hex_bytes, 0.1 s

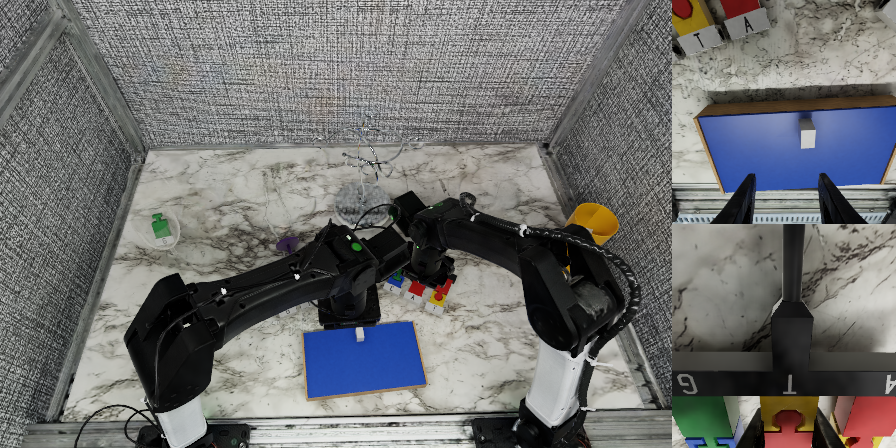R 185 815 409, 6 100 5, 88 -3 -47, 30. L 22 729 280, 3 100 -1, 100 -3 8, 42. Camera 844, 0 82 57, 100 0 0

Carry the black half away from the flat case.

7F581781B80180A7F6FFF8008008008008008008C4
